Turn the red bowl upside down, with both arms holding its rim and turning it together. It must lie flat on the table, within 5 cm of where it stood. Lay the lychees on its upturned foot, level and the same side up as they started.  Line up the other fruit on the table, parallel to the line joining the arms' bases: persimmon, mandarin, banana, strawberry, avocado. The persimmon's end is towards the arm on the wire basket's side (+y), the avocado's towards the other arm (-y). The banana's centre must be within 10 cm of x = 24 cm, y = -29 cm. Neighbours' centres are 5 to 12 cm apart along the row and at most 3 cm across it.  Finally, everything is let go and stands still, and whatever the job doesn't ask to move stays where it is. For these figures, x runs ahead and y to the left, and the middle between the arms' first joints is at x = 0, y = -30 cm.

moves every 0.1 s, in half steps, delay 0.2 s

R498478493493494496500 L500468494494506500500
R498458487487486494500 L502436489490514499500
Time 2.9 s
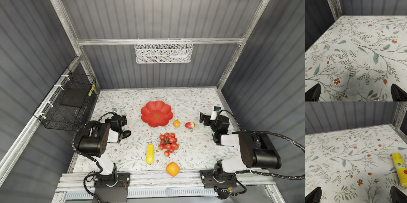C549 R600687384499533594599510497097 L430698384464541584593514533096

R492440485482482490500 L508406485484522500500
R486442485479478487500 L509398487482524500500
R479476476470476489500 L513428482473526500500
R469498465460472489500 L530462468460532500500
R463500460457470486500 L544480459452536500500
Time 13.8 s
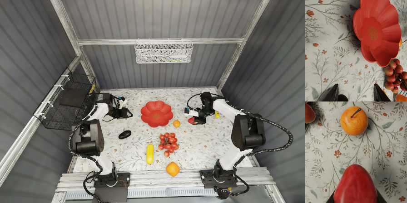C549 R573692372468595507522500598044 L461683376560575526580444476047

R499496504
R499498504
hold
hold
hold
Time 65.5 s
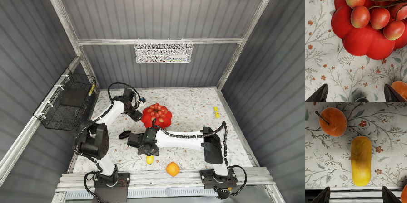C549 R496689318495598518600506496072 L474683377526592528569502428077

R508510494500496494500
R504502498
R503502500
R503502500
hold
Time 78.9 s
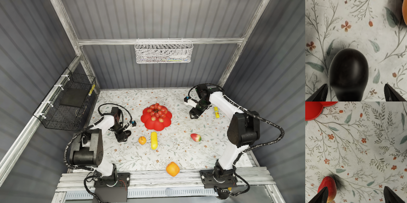C549 R575683380487599512568500574078 L451706349515599505544498410077

L509524514503500500495
L506512511501498498490
L506508508500498500490
L507508504498498499490
L507508504498498499490
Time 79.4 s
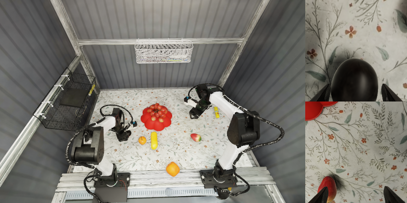C549 R575683380487599512568500574078 L452709351515599508544501410067

L506508502498500499490
L506504502500500500490
L503502503500500500490
L502500501500500500490
L500500500500500500490
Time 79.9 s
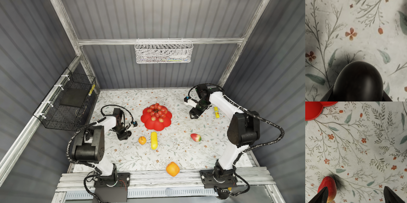C549 R575683380487599512568500574078 L453710352515599508544500410048

L500500500500500500490
L500500500500500500495
L500498500500500500495
L498486499500500500495
L496472499500500500505
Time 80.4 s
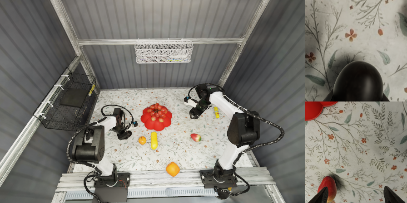C549 R575683380487599512568500574078 L453710352515599508544500410045

L494446498
L493422499
L494392500
L493376496
L494410489
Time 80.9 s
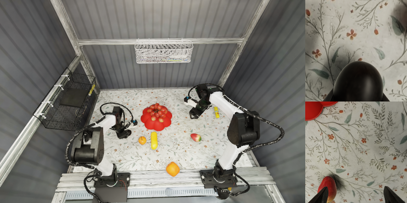C549 R575683380487599512568500574078 L453702352515598508544501410045

L493450481
L493484475492502501500
L495492482
L494490492
L494490498
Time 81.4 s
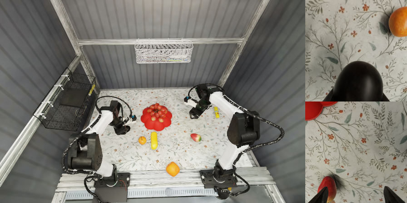C549 R575683380488599512568500574078 L453692352515599508544500410045

L494490500
L497490503
L499490504
L500492506
L500494503
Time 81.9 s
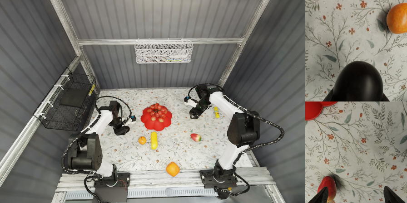C549 R575683380488599512568500574078 L452692351515599506544499410045

hold
hold
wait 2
L530496497500488500500
L558492495501478498500
L561492494501478498500
